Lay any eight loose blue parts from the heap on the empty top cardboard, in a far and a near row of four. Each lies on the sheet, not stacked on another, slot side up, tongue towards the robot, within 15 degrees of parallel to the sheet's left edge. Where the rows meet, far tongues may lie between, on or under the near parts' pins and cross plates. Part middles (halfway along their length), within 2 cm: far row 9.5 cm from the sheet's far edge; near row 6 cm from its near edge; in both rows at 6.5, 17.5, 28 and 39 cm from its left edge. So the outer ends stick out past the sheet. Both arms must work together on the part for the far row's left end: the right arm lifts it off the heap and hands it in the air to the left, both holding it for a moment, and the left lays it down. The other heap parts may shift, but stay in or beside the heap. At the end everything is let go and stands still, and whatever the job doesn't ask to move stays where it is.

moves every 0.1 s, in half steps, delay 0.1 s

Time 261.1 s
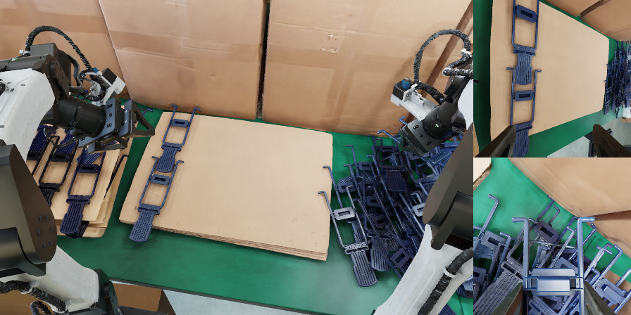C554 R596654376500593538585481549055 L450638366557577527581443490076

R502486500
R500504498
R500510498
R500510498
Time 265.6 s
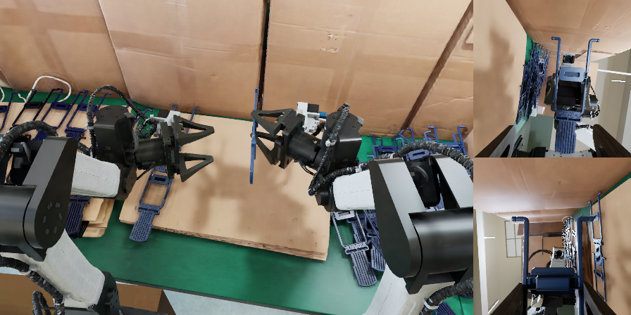C554 R506637375420505560501600494055 L487642365597508525506401512076

R494486499507502507490 L508450501523502489500
R492490497507500505490 L508464499517502494500
R492492497507500505490 L508472497516502496500
R492494497506500503490 L508474497514502496500
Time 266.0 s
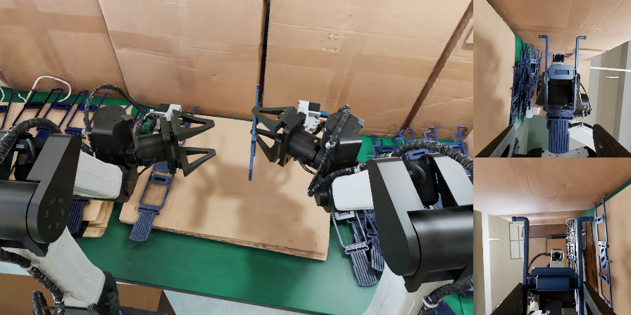C554 R506635376421502561499600495055 L488638366597503525502400508076

R494494497506500503490 L506476497514502496500
R496494499 L504480497512502498500
R498494500 L502486500508502499500
R500496500 L502492500
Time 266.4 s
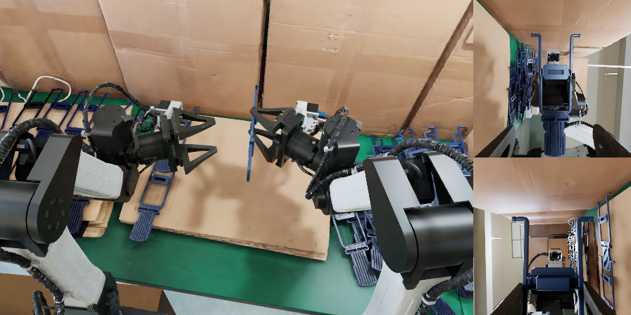C554 R506635375421500561497600497055 L488636365597501524500400504076

L502492500
L502494500
L500496500
hold
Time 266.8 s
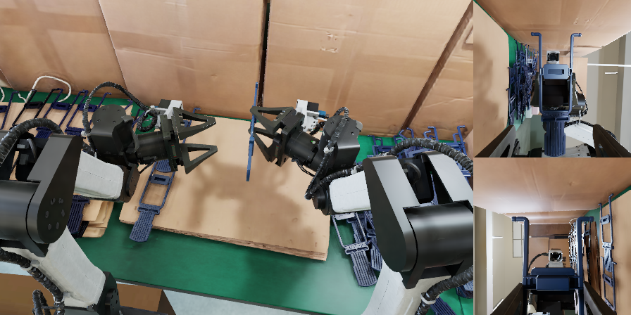C554 R505634375421499561497600498055 L489635365597501524500400503076

hold
L500496500
hold
L500496502
L500496502
L500496502
L500496502
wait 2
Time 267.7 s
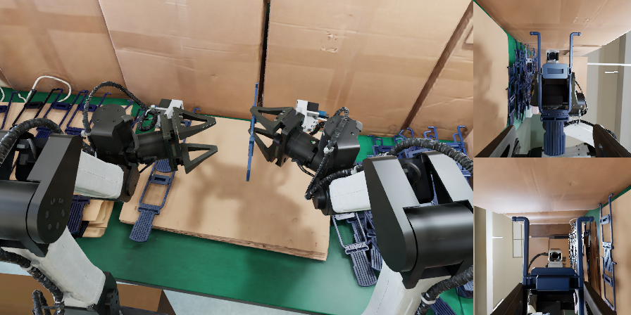C554 R505635375421499561497600498055 L489635365597501524500400502076

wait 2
L512500498500498502500
L524500497
L556500495501498506500
L578502498501496510500
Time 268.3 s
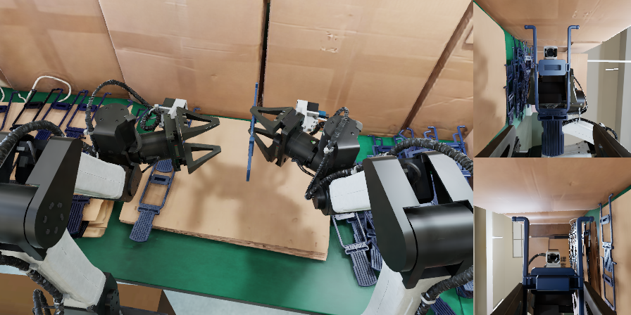C554 R505635375421499561497600498055 L492634363598501521500400501076

L577504504499492508500
L564510512499488506500
L541518519497484504500
L531518520497484504500
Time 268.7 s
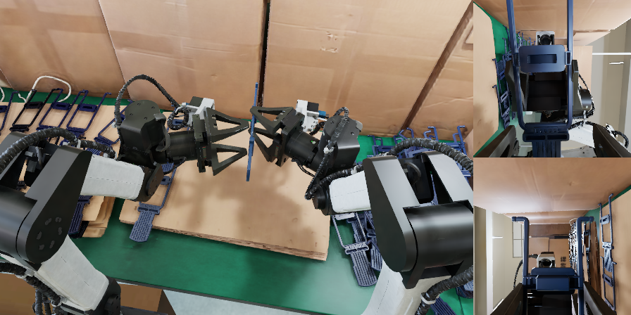C554 R505635375421499561497600498055 L505632360599502517502400499076

L517520522495486505500
L507520523495488505500
L501520522497488504500
L499520520497490504500
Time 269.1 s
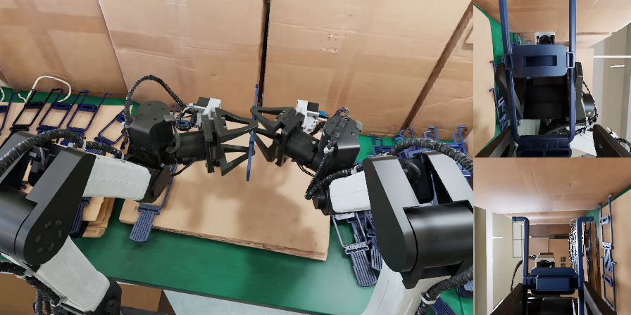C554 R506635375421499561497600498055 L508632361598503520503400499076

L500520518496492503500
L500518516496492503500
L500518512496494503500
L499510508
